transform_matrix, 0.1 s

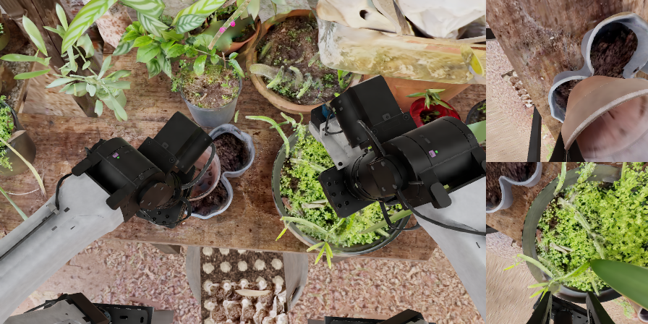R 232 -151 221, 17 9 -98, 50 -86 1, 36. L 227 115 140, 18 -6 -98, 94 -28 19, 3. Camera 51 -7 797, 35 2 -94, 5 -100 0
right matrix: 0.848 0.502 0.172 0.232 0.494 -0.865 0.088 -0.151 0.193 0.010 -0.981 0.221; gripper: 0.036
left matrix: 0.285 0.941 0.184 0.227 0.959 -0.278 -0.059 0.115 -0.005 0.193 -0.981 0.140; gripper: 0.003

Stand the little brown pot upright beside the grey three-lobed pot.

right matrix: 0.848 0.503 0.170 0.232 0.495 -0.864 0.087 -0.151 0.191 0.010 -0.982 0.221
left matrix: 0.317 0.934 0.166 0.223 0.948 -0.311 -0.060 0.178 -0.004 0.176 -0.984 0.150; gripper: 0.000
